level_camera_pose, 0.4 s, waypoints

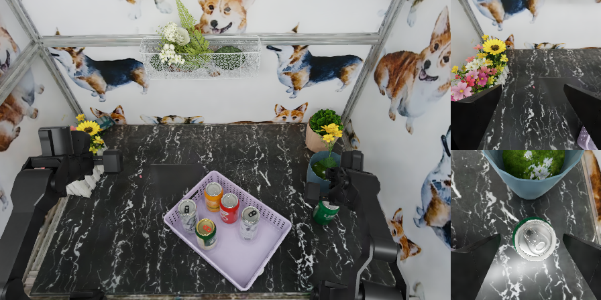R 329 763 412, 7 94 33, 98 0 -21, 86. L -363 590 461, -1 64 77, 100 0 2, 86. Camera 880, 0 77 63, 100 1 0
R582691353507594533598500479086 L409647365499564577600500502086

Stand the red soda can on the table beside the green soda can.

R568677352500595532600500502086
